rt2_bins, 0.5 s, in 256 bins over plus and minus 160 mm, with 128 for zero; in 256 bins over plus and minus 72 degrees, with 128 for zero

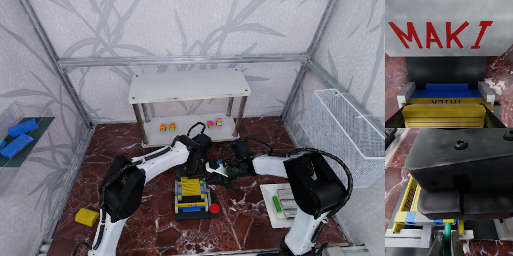R 293 -69 82, -2 85 -53, 100 0 -3, 7. L 324 9 78, 17 0 -99, 1 -100 1, 76. Camera -116 22 828, 70 -4 -72, -6 -100 0

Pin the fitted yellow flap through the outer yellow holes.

0 128 128 128 127 128 128 197 128 128 128 128 128 128 69
